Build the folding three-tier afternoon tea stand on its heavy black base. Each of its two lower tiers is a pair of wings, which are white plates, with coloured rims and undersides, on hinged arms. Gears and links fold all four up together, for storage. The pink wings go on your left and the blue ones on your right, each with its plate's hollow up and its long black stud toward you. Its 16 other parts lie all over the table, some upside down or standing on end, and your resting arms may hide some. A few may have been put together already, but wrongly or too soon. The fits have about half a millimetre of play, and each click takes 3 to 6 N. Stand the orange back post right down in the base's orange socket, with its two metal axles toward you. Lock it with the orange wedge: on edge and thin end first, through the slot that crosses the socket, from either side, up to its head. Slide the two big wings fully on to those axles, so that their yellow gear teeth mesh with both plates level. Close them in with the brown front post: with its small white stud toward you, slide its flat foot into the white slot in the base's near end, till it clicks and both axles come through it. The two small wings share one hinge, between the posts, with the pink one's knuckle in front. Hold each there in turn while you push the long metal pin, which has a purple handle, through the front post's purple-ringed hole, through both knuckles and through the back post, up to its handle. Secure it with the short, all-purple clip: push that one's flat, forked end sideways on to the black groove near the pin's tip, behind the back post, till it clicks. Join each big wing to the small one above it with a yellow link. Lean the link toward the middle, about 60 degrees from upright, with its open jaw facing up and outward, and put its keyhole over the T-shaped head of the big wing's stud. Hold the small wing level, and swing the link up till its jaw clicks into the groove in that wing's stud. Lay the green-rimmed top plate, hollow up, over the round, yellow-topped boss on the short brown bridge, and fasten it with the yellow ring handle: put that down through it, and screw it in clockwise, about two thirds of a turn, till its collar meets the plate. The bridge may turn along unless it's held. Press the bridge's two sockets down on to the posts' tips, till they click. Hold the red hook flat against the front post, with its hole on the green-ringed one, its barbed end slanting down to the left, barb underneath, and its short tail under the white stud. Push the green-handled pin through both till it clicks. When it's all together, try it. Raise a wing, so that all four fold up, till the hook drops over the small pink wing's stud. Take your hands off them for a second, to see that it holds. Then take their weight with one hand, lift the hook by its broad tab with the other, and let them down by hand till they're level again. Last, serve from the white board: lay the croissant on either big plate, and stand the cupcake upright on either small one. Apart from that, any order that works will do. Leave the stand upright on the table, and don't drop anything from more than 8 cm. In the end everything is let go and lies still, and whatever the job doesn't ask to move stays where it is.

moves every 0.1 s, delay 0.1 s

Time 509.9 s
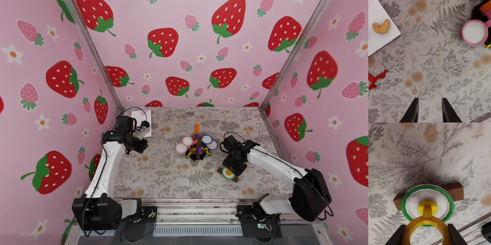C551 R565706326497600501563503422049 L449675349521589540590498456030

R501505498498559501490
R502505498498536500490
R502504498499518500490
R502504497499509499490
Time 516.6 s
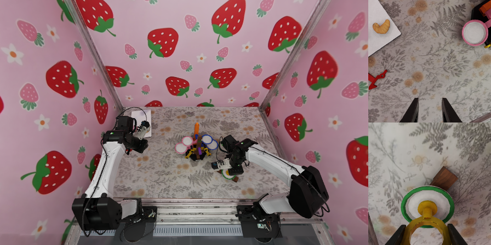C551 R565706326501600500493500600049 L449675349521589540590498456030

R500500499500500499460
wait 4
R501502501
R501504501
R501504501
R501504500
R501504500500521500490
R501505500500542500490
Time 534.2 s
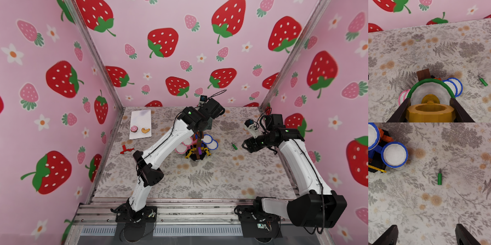C551 R586675351478589540589501546070 L522648369508572569599502486050

L499493500
L500493499
L501493499
L501493499
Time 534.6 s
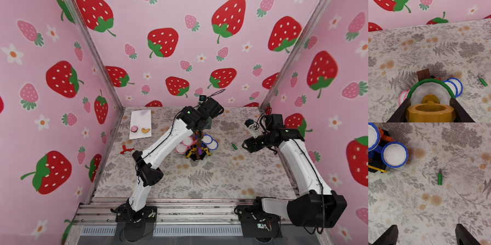C551 R586675351478589540589501546070 L522647370508572569599501486050

L501494500
L501496500
L501496500
L501497500
L501497500
L501497500
L500497499
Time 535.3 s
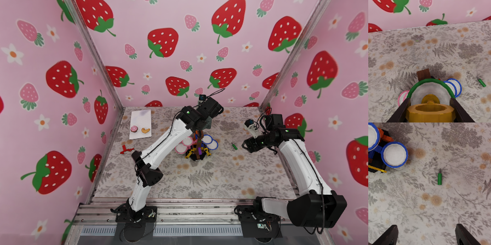C551 R586675351478589540589501546070 L522646370509571570599500486050

hold
hold
hold
hold
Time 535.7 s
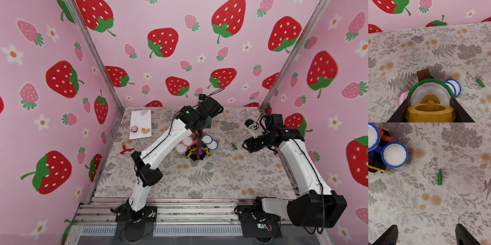C551 R586675351478589540589501546070 L522646370510571570599500486050

hold
L501503499500501501490
L501506498
L501507498
L501508500
L503507501
L502508501
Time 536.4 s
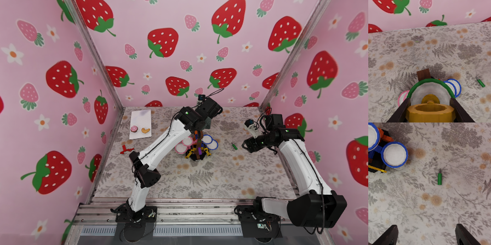C551 R586675351478589540589501546070 L521646369510570570599500486050

L501508500
L501506500
L501504500
L501504500
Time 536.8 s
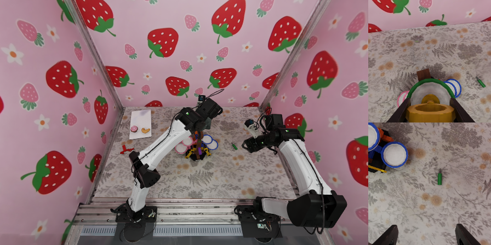C551 R586675351478589540589501546070 L522647370510571570599500486050

L501505500
L501505500
L501506499
L501506499
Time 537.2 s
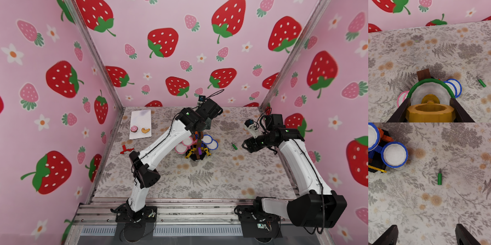C551 R586675351478589540589501546070 L522648370510571570599500486050

L500504499
hold
hold
hold
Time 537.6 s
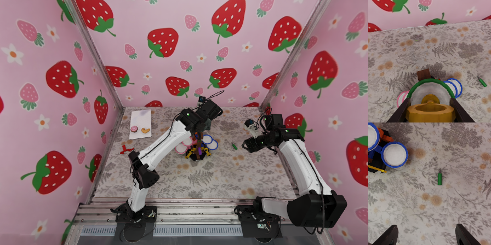C551 R586675351478589540589501546070 L522649369510571570599500486050

hold
L500504499
L500506499
L500509500
L501512500
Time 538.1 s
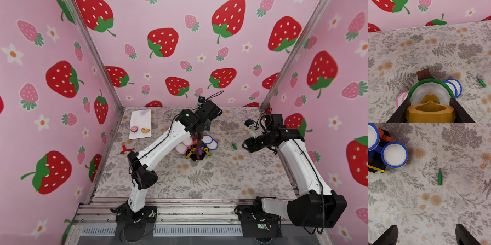C551 R586675351478589540589501546070 L522649369511570571599499486050

L501515500
L501517500499500503490
L501516500498500503490
L501515500497501504490
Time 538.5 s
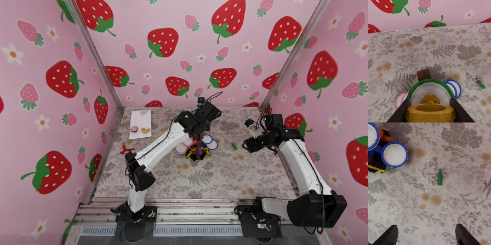C551 R586675351478589540589501546070 L522649369512569572599498486050

L501515501497501504490
L501515500497501504490
L501515500497500504490
L501515500497500503490
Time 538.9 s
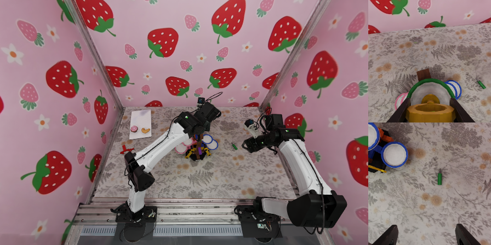C551 R586675351478589540589501546070 L522649369512568572599498485050

L501514500497500503490
L501514500497500503490
L501511500497500503490
L501509500497500502490
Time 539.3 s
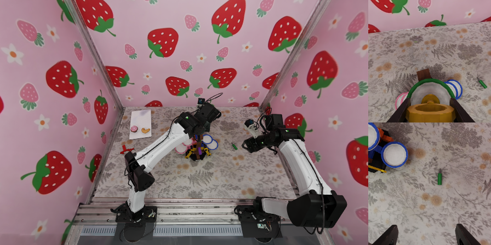C551 R586675351478589540589501546070 L522651369511569572599499485050

L501508500498500502490
L501506500
L500506500
L500506500
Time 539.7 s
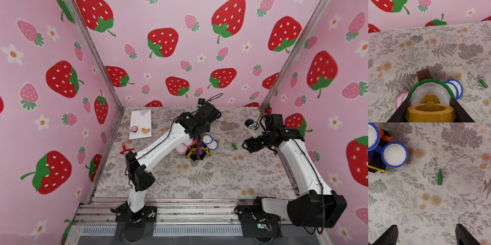C551 R586675351478589540589501546070 L522651369511569572599500485050

L500506499
L500506499
L500506500
L500506499
L500506499
L500506499
L500506499
L500507501
L499509502498500502490
L499509502
L499509502
L500508501
L500508501
L500508501
L499508500
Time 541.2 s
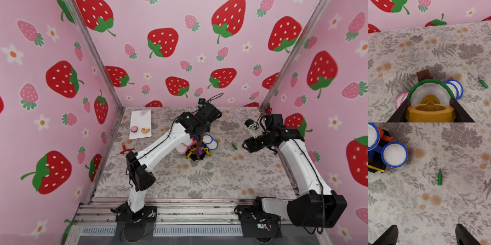C551 R586675351478589540589501546070 L522651370511569572599500485050

L499508500
L499508500
L499508500
L500508500
L499508500
L499508500
L499508500
L500509499499500501490
L501510499500500500490
L500510500
L500509499
L500509499
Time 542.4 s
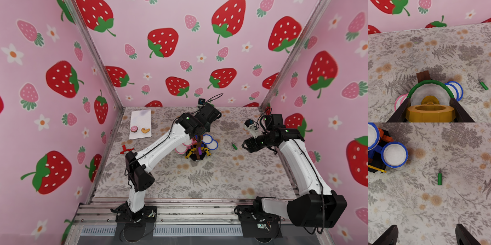C551 R586675351478589540589501546070 L522652370511568573599500486050

L500509499
L500509499
L500509499
L500509499
L500509499
L500509499
L500509499
L500509499
L500509499
L500509499
R500513507498500499466 L500506499499500501523
R500527514496500498466 L500503499499500500523
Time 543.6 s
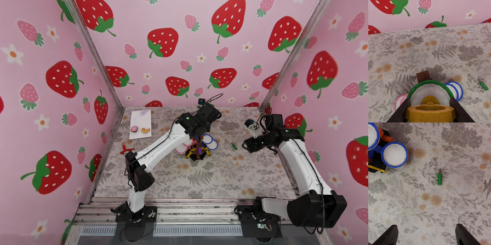C551 R586675351478589540589501546062 L522652370511568573599500486050

R500539520494501496482 L500500499500500500521
R500535517495501497500 L500487500503500496500
R500534518496501497500 L498476500505500494500
R501533521498501497500 L498476500505500494500
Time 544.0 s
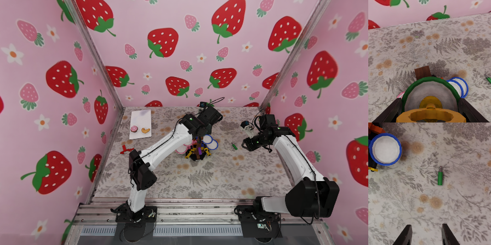C551 R586685355480592534589502546037 L522658370507571570599504485072

R500541525497501496500 L498477500505500494500
R500534518497501497500 L498476500505500494500
R500533519497502496500 L497473496505500494500
R501533521498502496500 L497470493505499494500
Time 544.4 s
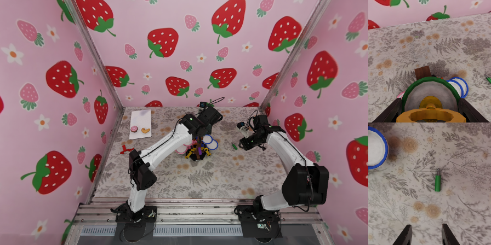C551 R586694360483594530589502546037 L522658370507571570599504485072

R500541524496502496500 L496467489505499494500
R501533518497501497500 L497468491505500494500
R501532518497501497500 L496463488506499494500
R500531521498501496500 L494460487506499493500
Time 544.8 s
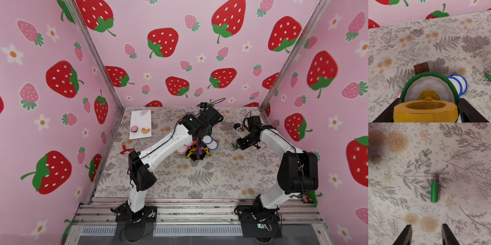C551 R587705366486596525589501545037 L522657368507572569599505484072

R500539525496501496500 L493457484506498493500
R499529520498501497500 L481460481504496493500
R500514514 L470464480502494494500
R500502509503501499500 L457475483500492494500
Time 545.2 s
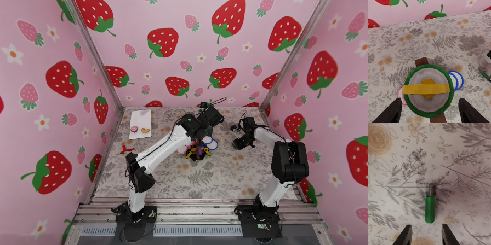C551 R587715370489597520589501545037 L521652363509572568599503484072

R500500507 L451487486497491495500
R499500505 L449498490495491495500
R499500503 L466497496497493495500
L469500497497494494500
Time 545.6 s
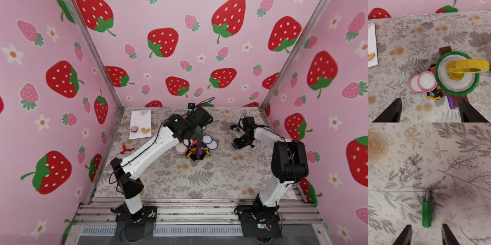C551 R587715372489597522590500544037 L507651358505576565600501491072

L469502497497494494500
L461506497495493494500
L470497501499494493500
L473498501499495492468
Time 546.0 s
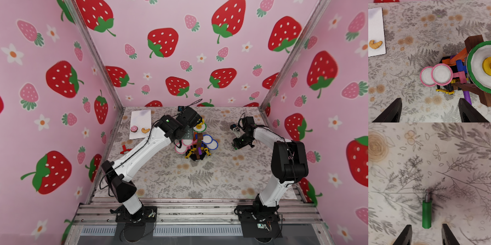C551 R587715372490597523590499544037 L496656357500581558600501498072

L472502501498495493468
L465508503497494494483
L475501504500496494500
L477501504500497494500
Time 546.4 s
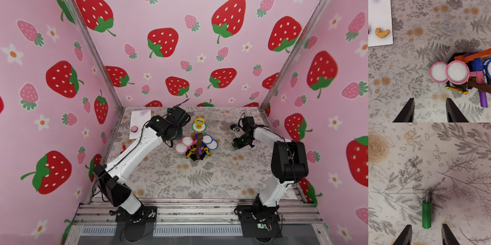C551 R587715372490597523590499544037 L485661357498585552600499506040

L475502504500498494500
L467507505498496494500
L475502505500497495500
L478502505500498495500
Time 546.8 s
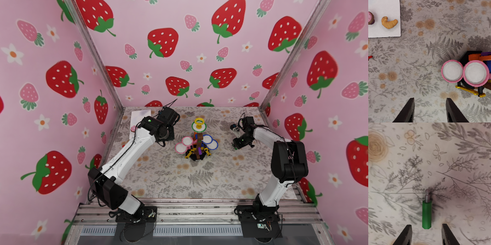C551 R587715372490597522590499544037 L475667357497589546599498512040

L476504506500499495500
L468509506499497495500
L475503506501498496500
L478502506501499496500
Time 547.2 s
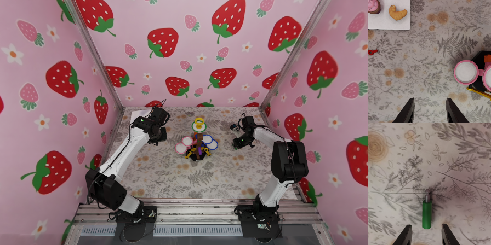C551 R587715372490597522590499544037 L466673358496592539598497517040

L476504507501499496500
L467509507499497496500
L475505506501498497500
L477505507500499497500
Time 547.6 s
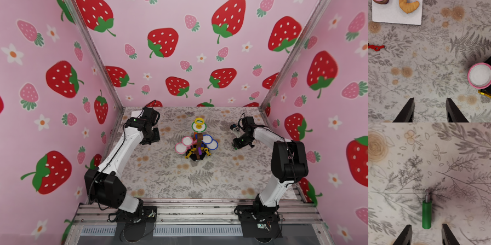C551 R587715372490597522590499544037 L456678358497594533597496523040

L475508508500499497500
L467514509498497498500
L474512508498498499500
L476513508498499499500
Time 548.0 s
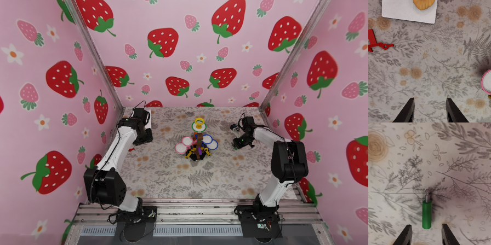C551 R587715372490597522590499544037 L447682359497596528596495528040

L474513509498499498500
L466517509497497498500
L473513508498498499500
L475514509498499499500
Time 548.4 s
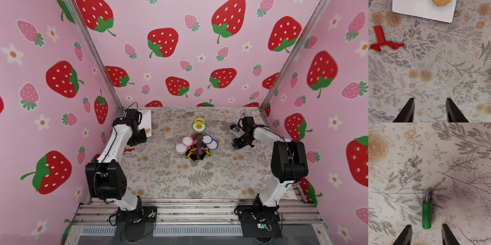C551 R587715372490597522590499544037 L437688360497598522594496532040

L474514510498498499500
L467518511497497498500
L473511510
L473509513500498500500
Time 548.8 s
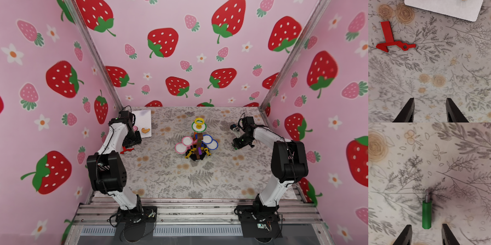C551 R587715372490597522590499544037 L428696360498599513593497537040

L472508517501498500500
L466513519500497499500
L472509515
L473510515500498500500
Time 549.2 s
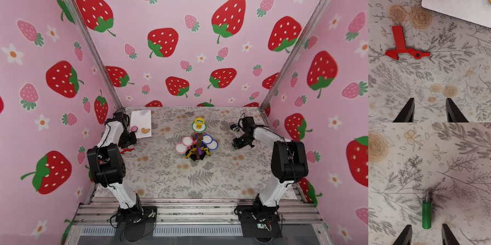C551 R587715372490597522590499544037 L420702362499600507591498541040

L473510518500498500500
L469514520499497500500
L473512514
L477509512500498500500
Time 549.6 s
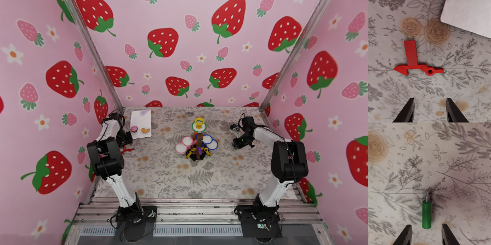C551 R587715372490597522590499544037 L412708366500600503590499544040

L481505513501499501500
L481504515501499501500
L483505511
L485504509500499501500
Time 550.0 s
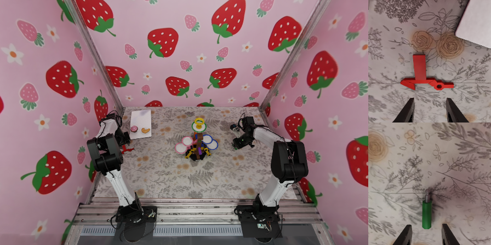C551 R587715372490597522590499544037 L407713369500600501589499546040

L487501507
L488500508501499501500
L489500506
L488500506500499501500
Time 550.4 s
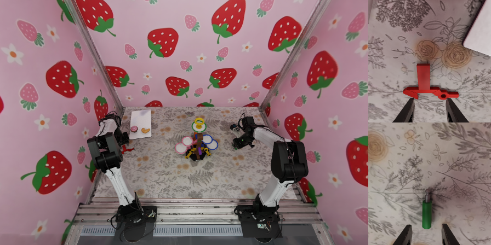C551 R587715372490597522590499544037 L405715370501600500588499547040

L488500506
L490498506
L492497503
L494495502
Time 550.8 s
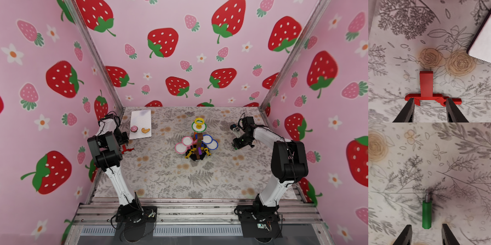C551 R587715372490597522590499544037 L403717371501600499588499547040

L494495502
L494495502
L494495502
L494495502
L496497501
L498499500
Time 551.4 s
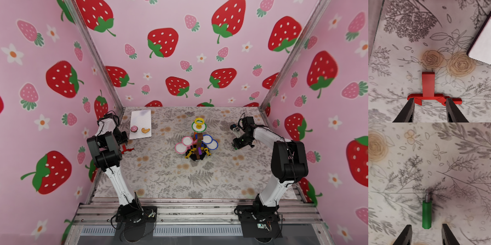C551 R587715372490597522590499544037 L402716372501600500588499547040

hold
hold
L499506500
L500511500
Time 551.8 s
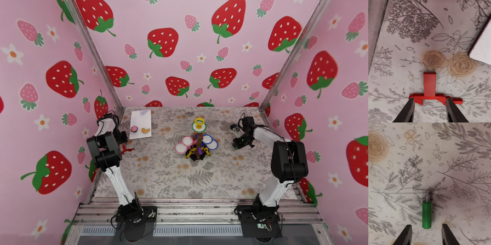C551 R587715372490597522590499544037 L401716372500600500588500547040

L500513500
L500515500
L500516499
L500516499
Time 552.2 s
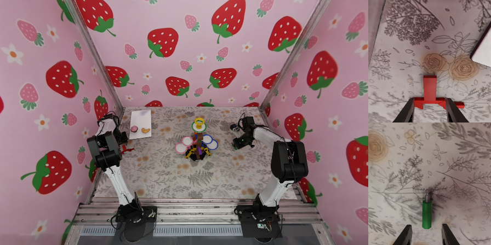C551 R587715372490597522590499544037 L401718372500600500588500547040

L500513499
L500512499
L500513499
L501514499
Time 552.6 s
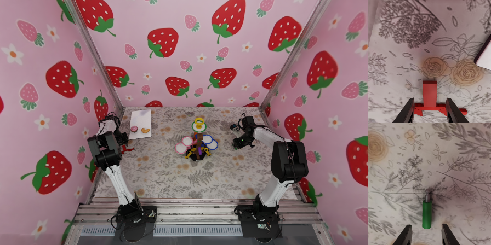C551 R587715372490597522590499544037 L401720372500600500588500547040

L501512498
L501509498
L501507498
L501506498
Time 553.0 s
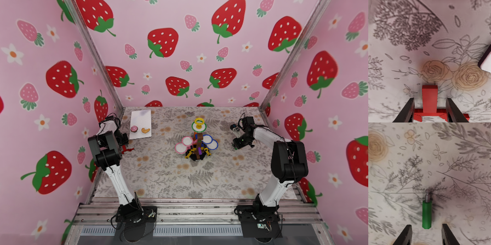C551 R587715372490597522590499544037 L401722372500600500588500547040

L501506498
L501504498
L500502500
hold
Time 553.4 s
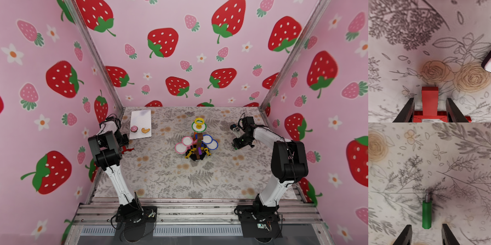C551 R587715372490597522590499544037 L401723372500600500588500547040

hold
L500500500500499500460
L500501499499499499460
L500501499499499499483
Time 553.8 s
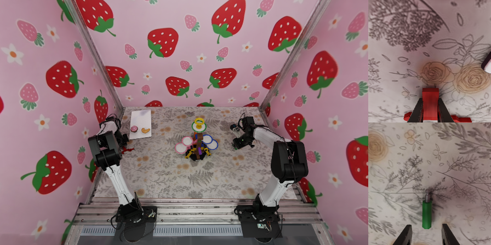C551 R587715372490597522590499544037 L401723372500600500588500547017

L500500499499499499484
L500500499499499499484
L500500499499499499484
hold
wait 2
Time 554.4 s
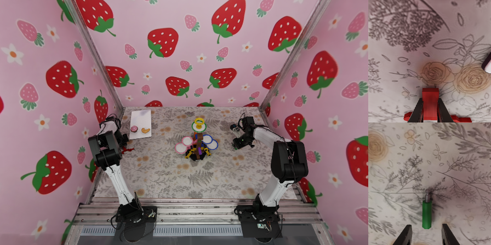C551 R587715372490597522590499544037 L401723372500600499588500547017

hold
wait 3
L503489500500501500490
L504479500
L517473496507501501490
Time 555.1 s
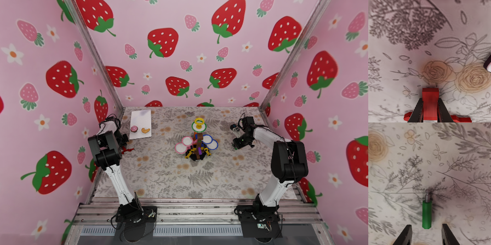C551 R587715372490597522590499544037 L401723371501600498588500548017

L528469495514500502490
L531469494517500502490
L534464504523501503490
L535467510526500504490
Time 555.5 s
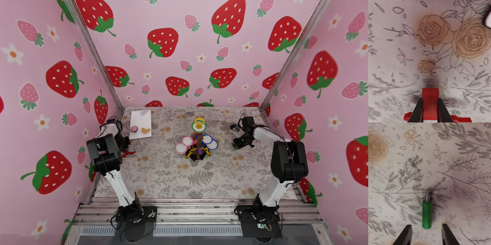C551 R587715372490597522590499544037 L408718364501600501587499549017

L537472506525500503490
L539472506526500503490
L539470508528500502490
L537470509527499502490
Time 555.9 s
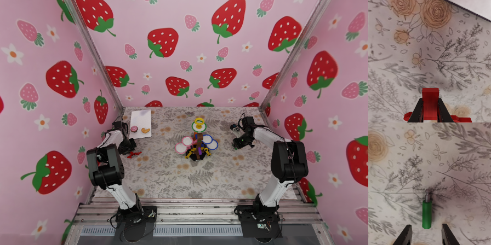C551 R587715372490597522590499544037 L420713360499599517587493549017

L538469509528499502490
L539469509528499502490
L538471506527498502490
L536469507527497502490
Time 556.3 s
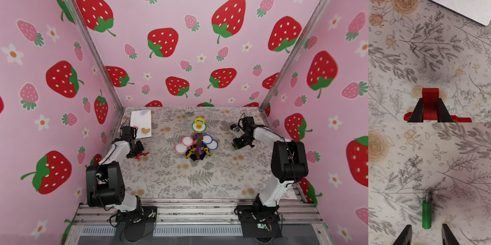C551 R587715372490597522590499544037 L433709356499594535587484546017

L535468507528496502490
L534468506527496502490
L535468505527496502490
L535467506528495502490
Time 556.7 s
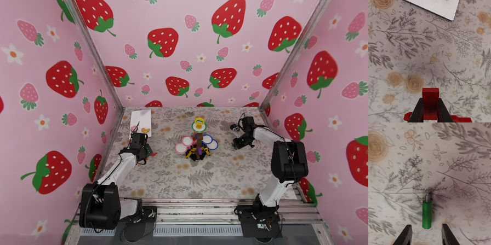C551 R587715372490597522590499544037 L446704354498586551588477542017

L535467505528494501490
L534466505528493500490
L534465505528492500490
L533465504528492499490
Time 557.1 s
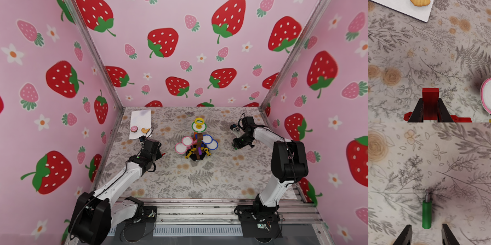C551 R587715372490597522590499544037 L459700351496576565589473536017

L534464503529492498490
L533463502529491497490
L534463502529491497490
L534464502528491497490
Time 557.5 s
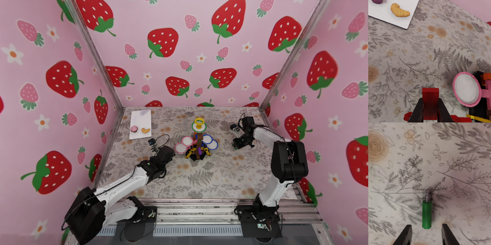C551 R587715372490597522590499544037 L473695349495562578590469531017

L534464502528491496490
L536460502528492494490
L538455502529492493490
L540452502529493492490
